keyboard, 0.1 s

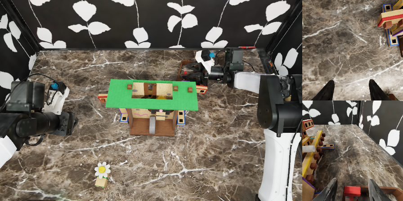R 142 620 525, -95 20 24, 25 -2 97, 50. L -276 567 280, 8 87 49, 98 0 -18, 56. Camera 712, -1 85 53, 100 1 0

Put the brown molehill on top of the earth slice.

R> a1 f1
